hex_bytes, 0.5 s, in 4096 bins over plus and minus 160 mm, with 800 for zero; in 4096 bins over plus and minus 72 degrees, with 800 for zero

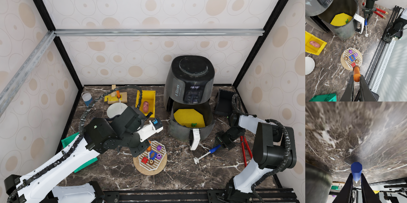R 350 853 366, -34 93 -13, 48 5 -88, 18. L -18 602 278, 49 83 25, 46 0 -89, 14. Camera 884, 0 78 63, 100 -1 0

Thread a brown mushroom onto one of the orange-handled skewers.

8027F97FB7FC80680692B7FA8068018017FF7FDFFF
